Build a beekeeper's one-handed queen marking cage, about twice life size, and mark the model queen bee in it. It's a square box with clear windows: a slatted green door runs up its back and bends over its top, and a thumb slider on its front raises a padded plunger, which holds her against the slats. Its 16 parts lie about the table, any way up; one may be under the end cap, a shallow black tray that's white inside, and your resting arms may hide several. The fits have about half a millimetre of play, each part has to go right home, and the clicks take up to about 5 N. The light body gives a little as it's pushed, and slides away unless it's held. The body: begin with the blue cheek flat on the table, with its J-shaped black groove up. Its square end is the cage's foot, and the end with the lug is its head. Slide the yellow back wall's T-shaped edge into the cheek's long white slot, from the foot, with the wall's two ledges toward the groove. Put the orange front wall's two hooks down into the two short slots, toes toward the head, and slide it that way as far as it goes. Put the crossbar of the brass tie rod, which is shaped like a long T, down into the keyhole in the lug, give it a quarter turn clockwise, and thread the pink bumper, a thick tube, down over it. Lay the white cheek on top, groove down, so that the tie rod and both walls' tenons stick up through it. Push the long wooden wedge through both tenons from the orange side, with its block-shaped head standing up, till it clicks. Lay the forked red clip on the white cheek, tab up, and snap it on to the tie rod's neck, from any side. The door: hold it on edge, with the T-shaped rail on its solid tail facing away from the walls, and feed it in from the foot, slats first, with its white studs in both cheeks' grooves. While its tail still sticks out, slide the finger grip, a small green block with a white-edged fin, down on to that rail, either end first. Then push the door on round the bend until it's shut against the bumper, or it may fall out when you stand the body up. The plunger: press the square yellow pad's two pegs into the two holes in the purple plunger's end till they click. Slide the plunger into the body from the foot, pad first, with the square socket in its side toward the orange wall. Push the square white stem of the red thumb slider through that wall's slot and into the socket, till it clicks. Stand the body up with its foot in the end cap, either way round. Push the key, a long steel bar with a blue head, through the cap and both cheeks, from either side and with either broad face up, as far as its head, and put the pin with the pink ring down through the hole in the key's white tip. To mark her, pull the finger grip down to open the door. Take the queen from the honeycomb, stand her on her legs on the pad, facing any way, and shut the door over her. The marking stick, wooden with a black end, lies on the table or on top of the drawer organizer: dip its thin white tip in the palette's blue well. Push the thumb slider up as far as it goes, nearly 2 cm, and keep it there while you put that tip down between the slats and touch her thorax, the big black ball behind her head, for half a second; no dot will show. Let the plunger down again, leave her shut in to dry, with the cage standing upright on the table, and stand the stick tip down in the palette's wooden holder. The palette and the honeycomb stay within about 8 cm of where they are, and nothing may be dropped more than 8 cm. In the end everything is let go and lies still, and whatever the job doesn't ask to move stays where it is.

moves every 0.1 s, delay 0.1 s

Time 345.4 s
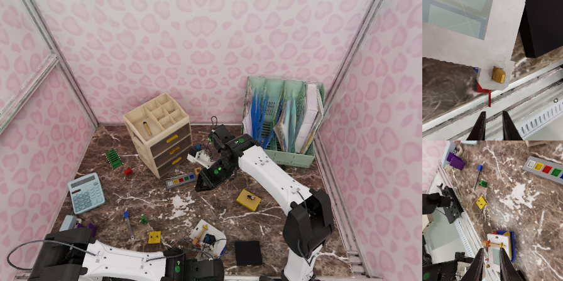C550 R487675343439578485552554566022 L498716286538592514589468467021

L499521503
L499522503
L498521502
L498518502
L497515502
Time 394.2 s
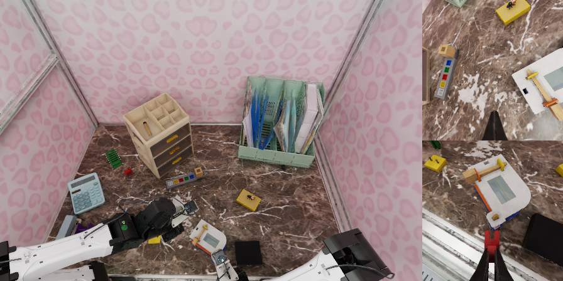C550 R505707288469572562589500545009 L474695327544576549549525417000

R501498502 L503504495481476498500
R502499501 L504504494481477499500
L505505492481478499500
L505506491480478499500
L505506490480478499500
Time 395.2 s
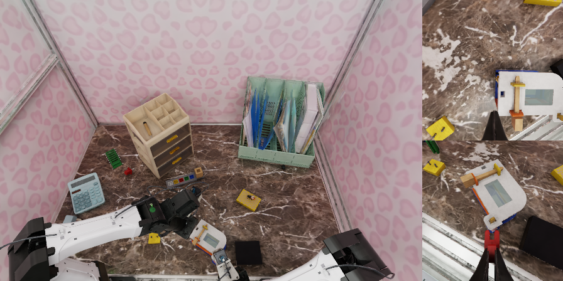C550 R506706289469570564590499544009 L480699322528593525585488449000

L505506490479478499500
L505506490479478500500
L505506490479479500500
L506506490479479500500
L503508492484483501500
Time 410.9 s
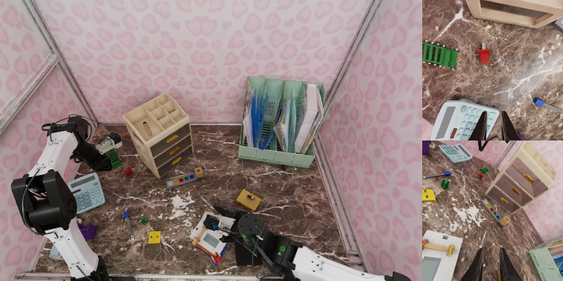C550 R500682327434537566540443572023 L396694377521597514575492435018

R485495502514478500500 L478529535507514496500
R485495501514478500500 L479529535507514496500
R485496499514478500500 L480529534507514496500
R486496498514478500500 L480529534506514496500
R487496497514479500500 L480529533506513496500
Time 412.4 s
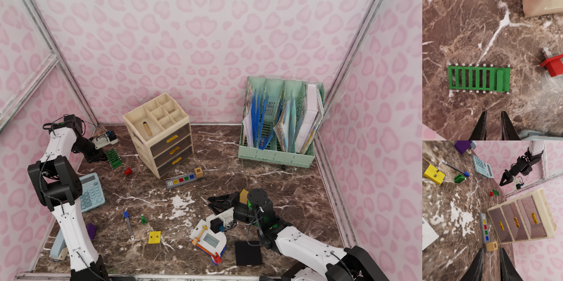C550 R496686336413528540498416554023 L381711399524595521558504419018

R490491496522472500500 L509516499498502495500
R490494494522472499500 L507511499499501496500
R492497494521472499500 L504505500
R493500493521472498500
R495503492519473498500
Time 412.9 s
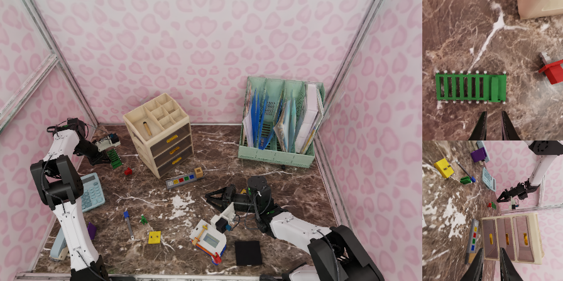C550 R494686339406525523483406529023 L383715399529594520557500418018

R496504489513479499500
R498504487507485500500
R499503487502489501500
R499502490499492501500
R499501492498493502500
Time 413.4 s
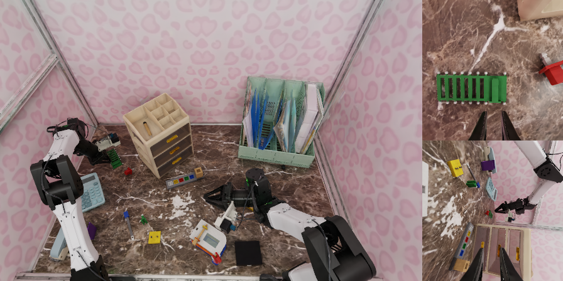C550 R494686339404526512476404511023 L383715400529594520557500418018

R499501493498494502500
R499500494498495502500
R500499496499497501500
R500499498
hold
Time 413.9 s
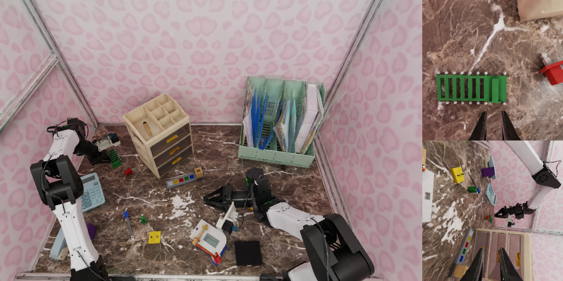C550 R493686337403524507477403511023 L383715400529594520557500418018

hold
hold
hold
L502507501
L504514502499500501500
L504517503
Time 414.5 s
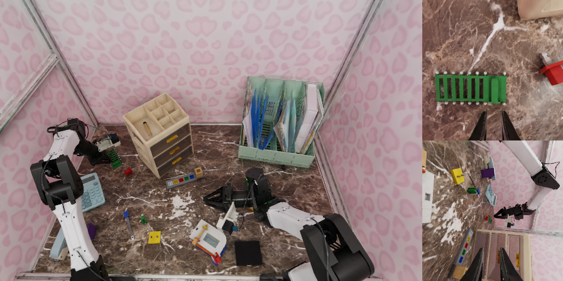C550 R493686337403524506477403511023 L383716399529594520557499418018

L504516505
L503515505
L501513505
L501512505
L501512504
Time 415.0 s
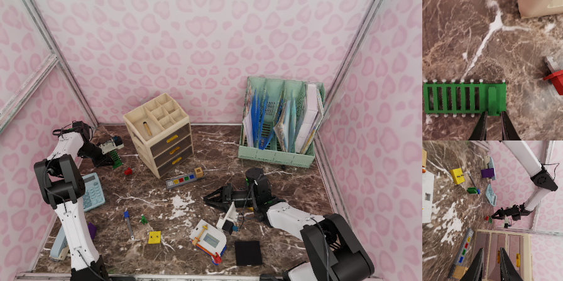C550 R493686337403524506477403511023 L385721400530594519556500417018

L502513503
L501513503
L500510503
L499507502
L499504502
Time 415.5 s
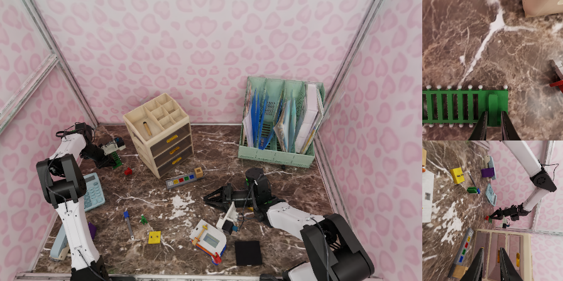C550 R493686337403524506477403511023 L386724401530593520556500417018

L499504501
L499504501
L499504501
L499503501
L500503500
hold
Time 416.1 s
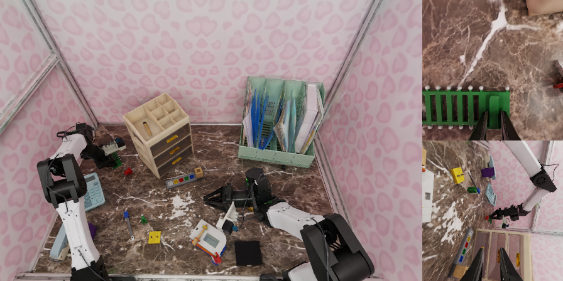C550 R493686337403524507477403511023 L386725401529594519557500418018

hold
hold
L499499500500500500482
L500499500500500500482
L500499500500500500492
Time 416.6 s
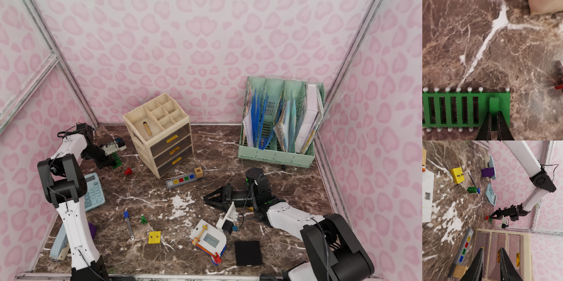C550 R493686337403524507477403511023 L386725401528594519557500418009

L500499500500500500493
L500499500500500500493
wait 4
R486503500500500500506 L500491500
R472506499500499500506 L500483500
R466506500 L500476500
R466501502 L500470501
R479495506503502503500 L505467493500502500493
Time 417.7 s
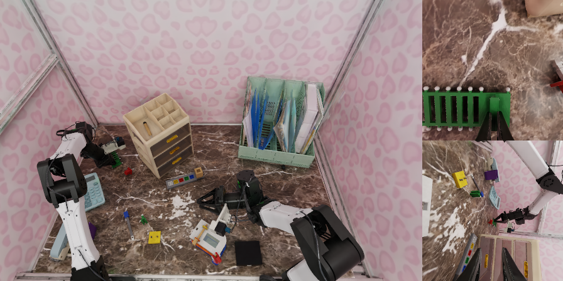C550 R487691336404527504474404514028 L386722401528594519557499418009

R488492506503502503500 L509465484500503499493
R494492503503502503500 L516465473501505499493
R495492501502501502500 L521461466502507499493
R496493500 L524461465504509498493
R496494498 L518468479506508499493
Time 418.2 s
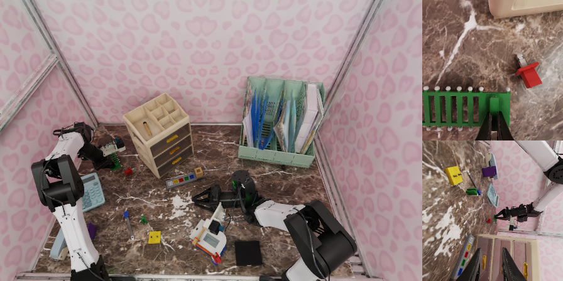C550 R484691338404526507476404514028 L390716392530594513555494416009

R497494499 L518473478506508498493
R497495499 L520475475506509497493
R499496500 L524473469505510496493
R499497500 L519472480507508497493
R500497500 L520471480507508497493
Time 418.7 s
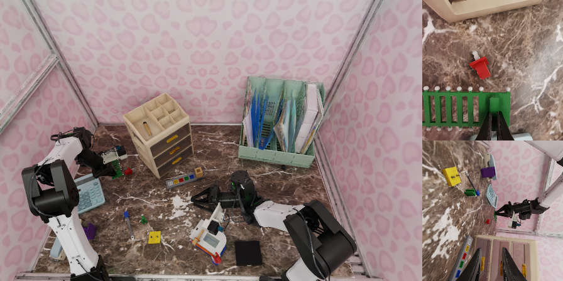C550 R483690338403525507476404513028 L396711379533594509547492412009

R500498500 L522473474506508496493
L526474467505509496493
L521475476505508496493
L522475476505508496493
L523477471504509495493
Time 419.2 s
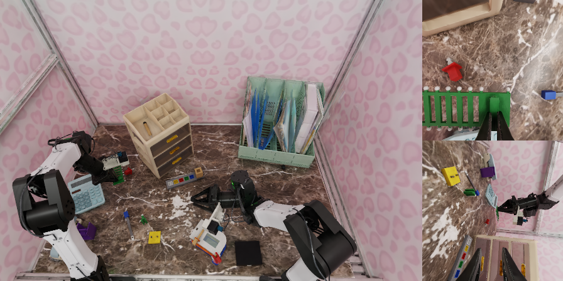C550 R483689338403524507477404513028 L403704369535593509540494409009

L527477462502509495493
L522477471503508495493
L522477471503508495493
L524478467503508495493
L528478459501509494493
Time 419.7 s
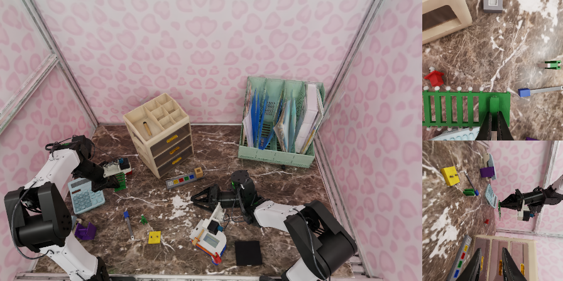C550 R483689338403524507477404512028 L409699358538592507532494406009

L523479468502508495493
L523479469502508494493
L525480467501508494493
L529479460501509494493
L534472464504512493493
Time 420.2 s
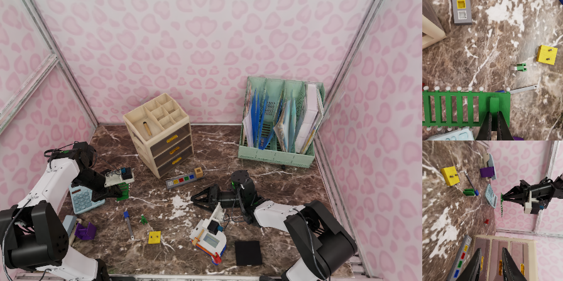C550 R483689338403524507477404512028 L416694346540591504523494403009

L537469470505515491493
L529476480504512492493
L529475492506513490493
L531471503509515490493
L527471506510513491493
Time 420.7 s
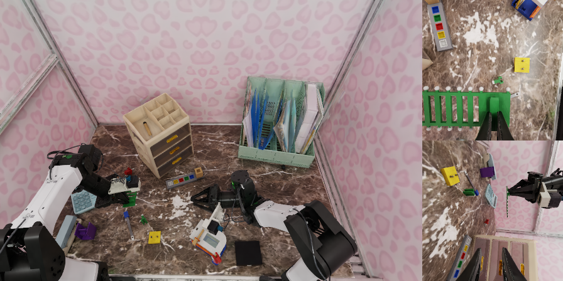C550 R483689338403524507477404512028 L426687339546589501508497400009

L530469509511515489493
L531471510510516489493
L527474509509514490493
L530471510510515489493
L531469511511516488493
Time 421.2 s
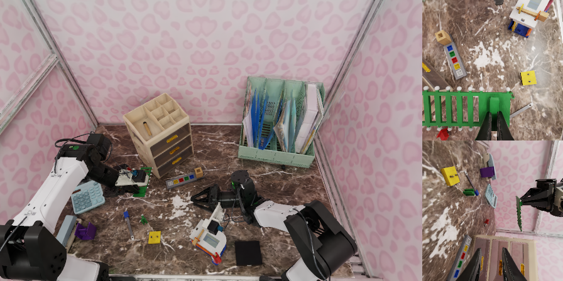C550 R483689338403524507477404512028 L436678344553585503490509401009

L527472510509514490493
L532476508508515490493
L535479505507515490493
L540491500502514493493
L541503496498510495493
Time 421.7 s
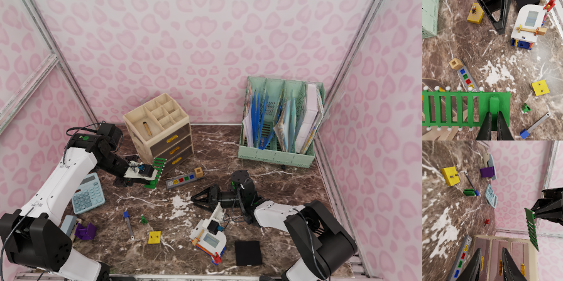C550 R483689338403524507477404512028 L447672348559580500473519406009

L532507495497506497493
L528513495494502498493
L527520493492499500493
L527526491489498502493
L522521493492498502493
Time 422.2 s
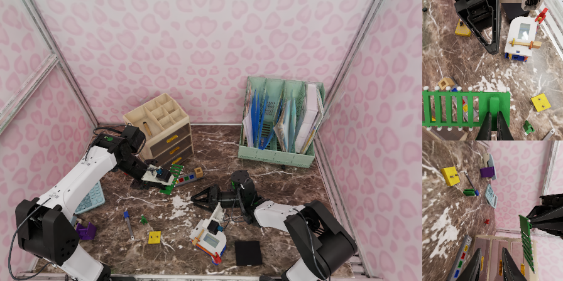C550 R483689338403524507477404512028 L460678345558580488465511407009

L518518496494497502493
L514515497495497502493
L513514497495498502493
L513513497495499502493
L510511497496499502493
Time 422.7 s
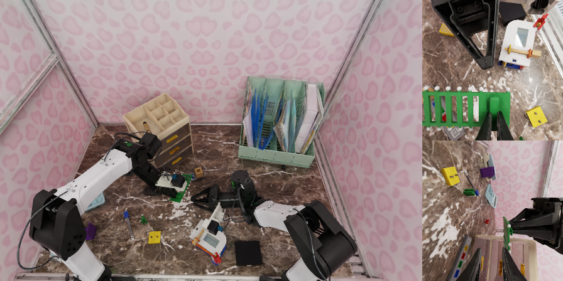C550 R483689338403524507477404512028 L467686342555581480465501406009

L508508497497499501493
L506506498
L506506497498499500493
L506507497498499501493
L507507497
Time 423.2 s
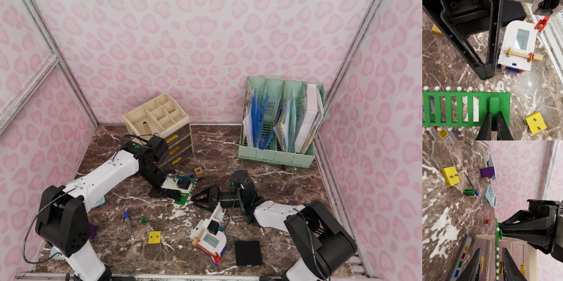C550 R483689338403524507477404512028 L470689341553582477466496406009

L505505498498499500493
L502503499
hold
hold
hold
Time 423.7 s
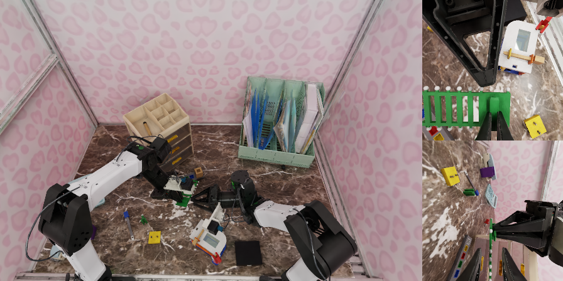C550 R483689338403524507477404512028 L471691340552582476466494406009

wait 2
L501498499
L501498499
L501498499
R496500500 L501497499
R492501500500500501500 L502497500
R489502500 L501497500
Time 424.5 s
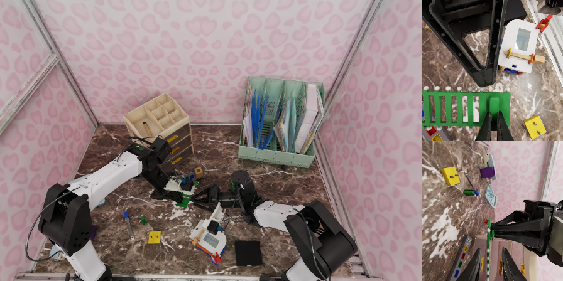C550 R482689337403524506477404512028 L471692340552582476467494406009

R488502503 L501497500
R489504506 L501497500
R489504507 L501497500
R489504507 L501498500
R489504506 L500498500
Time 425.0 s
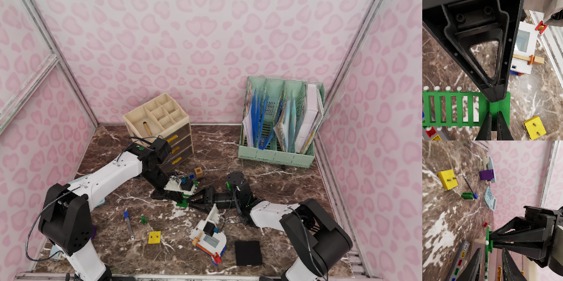C550 R479689336403524505477403511028 L471692340553581476466493406009

R491504506
R494503507
R496503506
R497503506
R497503505
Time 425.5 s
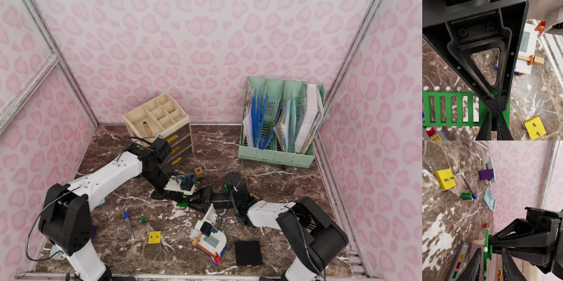C550 R477690337403523506477403511028 L471692340553581476466493406009

R497503505
R498502504
R499501502
hold
R499500501500500501472
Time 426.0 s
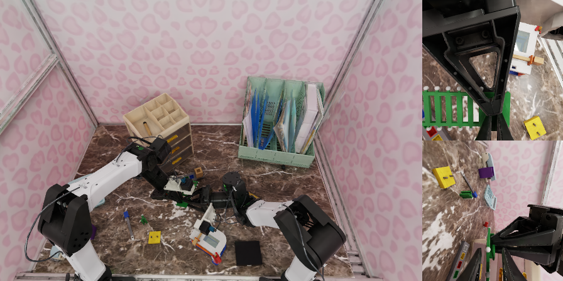C550 R476690338403524507477403512028 L471691340553581476466494406009

R500500500500500500472
R500500500500500500490
R500499499501499500492
R500499499501499500492
R500499500501499500492
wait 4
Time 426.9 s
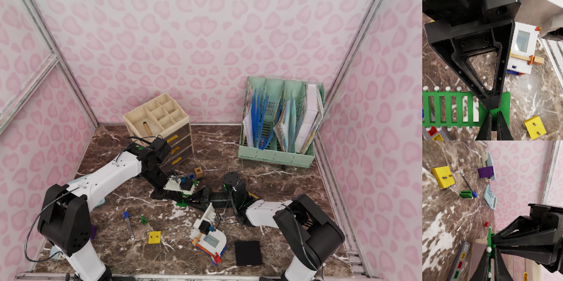C550 R476691338403523507478403513009 L471691340553581476467494406009

L500500500500500500515
L500500500500500500515
L501500500500500500512
hold
hold
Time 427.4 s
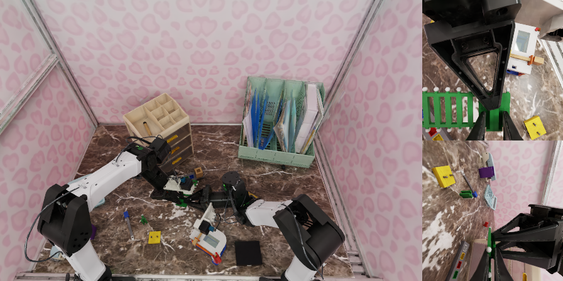C550 R476691338403524507477403512009 L471691340553581476467494406022

hold
L495493503
L489485505
L484478506
L480477505
L484486501
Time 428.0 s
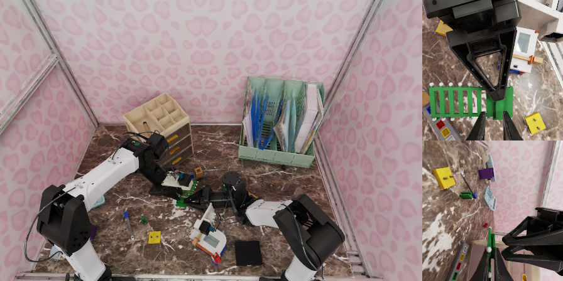C550 R476690338403523506477403511009 L470686343554581478467496406022

L490495496497502502500
L494501494497502502500
L495502496497501502500
L496502498
L497502499
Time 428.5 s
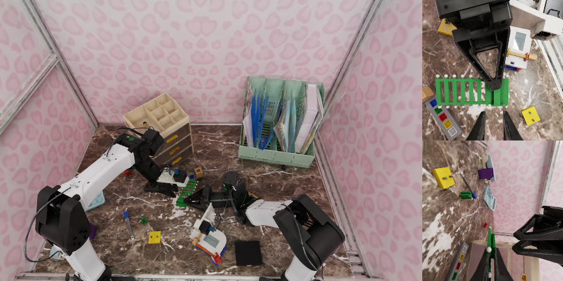C550 R476690338403523506478403512009 L467683343553581477467495406022

L497503500
L497503501
L498504501
L499504501
L499503501
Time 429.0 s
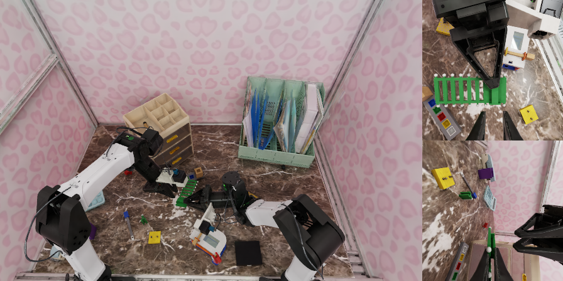C550 R476690338403523506478403512009 L467682342553581476467494406022

L499502501
hold
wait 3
R513496500
R523492501
R529490499500500500492
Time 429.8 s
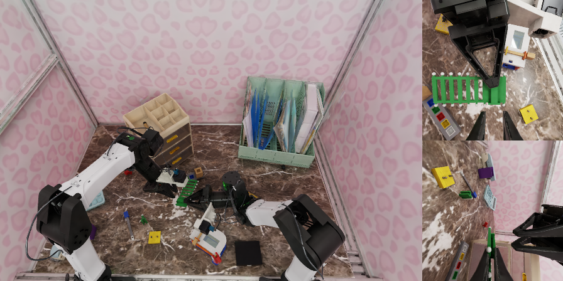C550 R477690339403523507478403512009 L466683342553581476467493406022

R522492495
R518497491499497499492
R516501490498496498492
R517500491498497498492
R515499491499497499492
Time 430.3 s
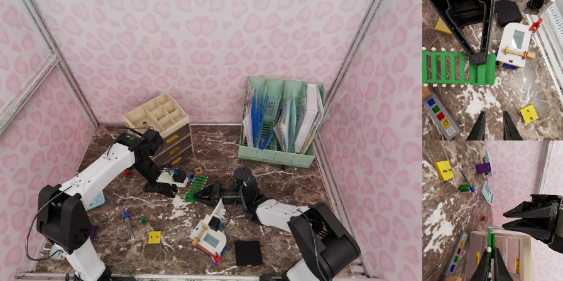C550 R485686340403523509479403512009 L466683342552582476467493406022

R513500490499497499492
R512502491499497499492
R512501492499497499492
R512500492499497499492
R510500491499497499492
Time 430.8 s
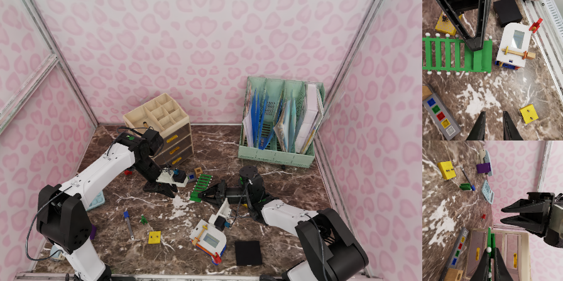C550 R489684340403523510478403512009 L466683342552582476467493406022

R507501491499497500492
R504503491499497500492
R503504492498497500492
R503503493
R503502494
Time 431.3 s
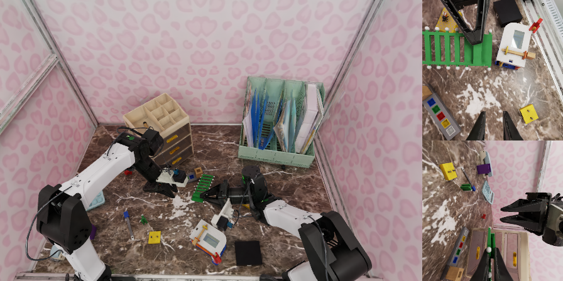C550 R490684339403523509478403512009 L466683342552582476467493406022

R503503495
R502502496
R501500497
hold
hold
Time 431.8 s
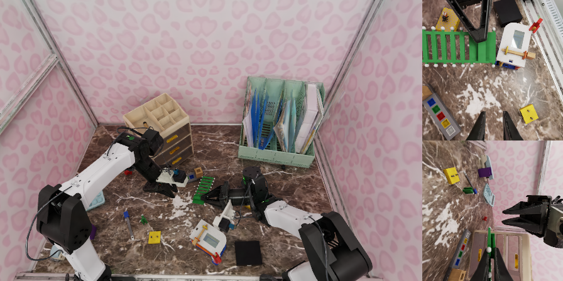C550 R491684338403523506478403513009 L466683342552582476467493406022

hold
L486497498502496498478
L472494496504491496478
L461492494506488494493
L460486493509488492500
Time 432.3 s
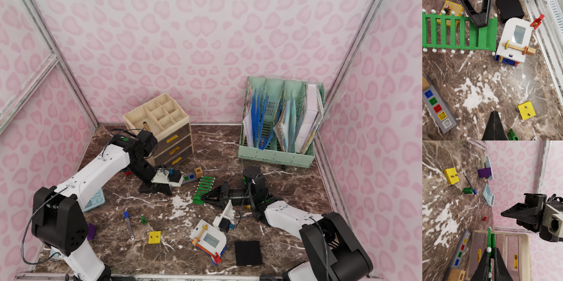C550 R491684338403523506478403512009 L460684342554582479473493404000

L463484494511489491500
L466486493510490490500
L466488493509490490500
L467488493509490490500
L467488491509491490500
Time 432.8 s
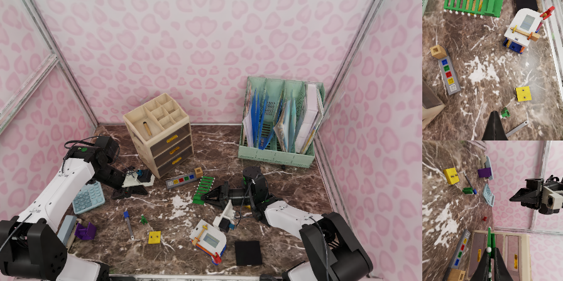C550 R491684338403523506478403512009 L441679341562579499493504400000

L470488487509491490500
L472488483510492490500
L496493478511499493500
L517498474512505495500
L538502474512511497500
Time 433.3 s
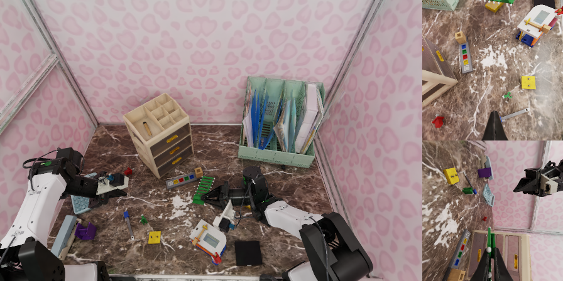C550 R491684338403523506478403512009 L428677337566574517509515402000

L543504480513512499500
L544505486512511500500
L542507489511508500500
L540508491510506502500
L538509492510505502500
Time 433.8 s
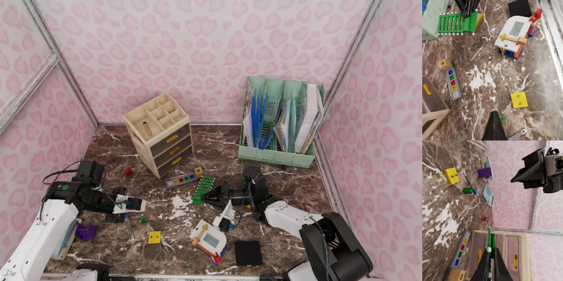C550 R491684338403523506478403512009 L445679326568572513489527404000

L538508494511505503500
L538509495511504503500
L539508496512504502500
L539507497512503502500
L540506497512502501500
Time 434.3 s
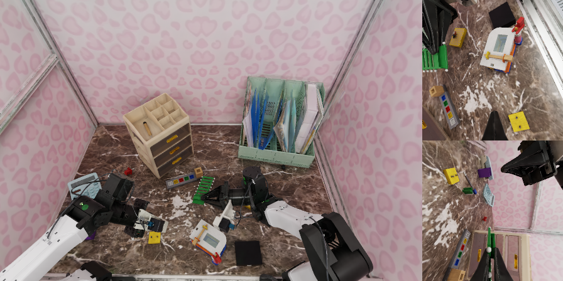C550 R491684338403523506478403512009 L461683317566575508471535411000

L540505497513502501500
L541508498513500502500
L541509499514498502500
L531506504512495500500
L524505508512489501500
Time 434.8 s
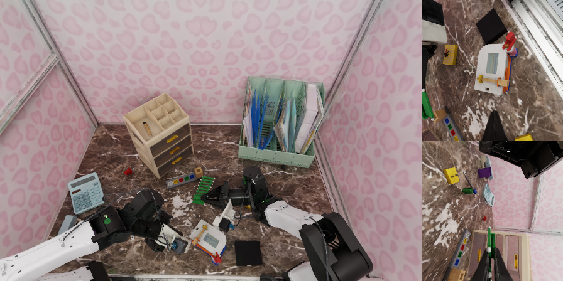C550 R491684338403523506478403512009 L476688310562578509458543420000

L521505510513483502500
L521508508514480504500
L519507510515476504500
L517504515516472504500
L517500516516471502500
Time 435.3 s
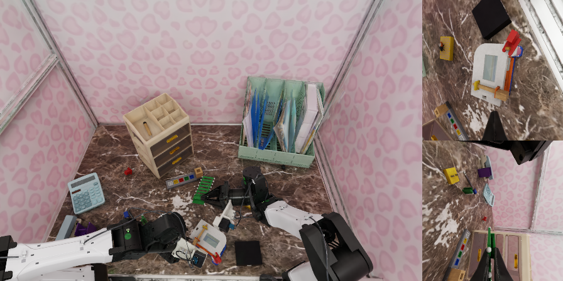C550 R491684338403523506478403512009 L482695307548583527462548421000

L518497516517471501500
L515498514517472501500
L513500512517472503500
L511501510517472503500
L509502509517473504500
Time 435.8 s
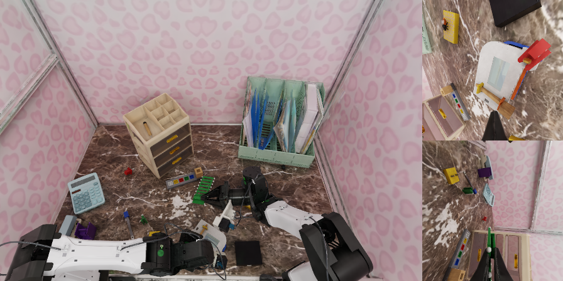C550 R491684338403523506478403512009 L489699308528581551477557421000

L507502508516475504500
L502499507513480502500
L498498507511485500500
L496498506509490498500
L498500504508493498500
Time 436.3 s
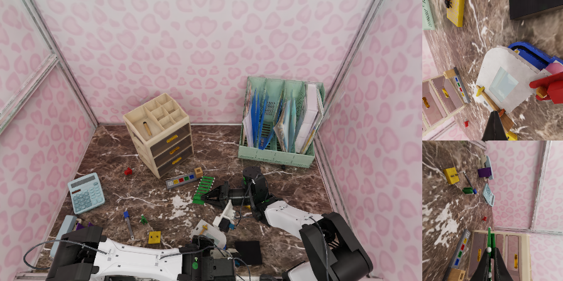C550 R491684338403523506478403512009 L493703309509576565490565425000

L501503503507495498500
L503503502506495498500
L504503502506495498500
L505500502506497498500
L503498501506498498500
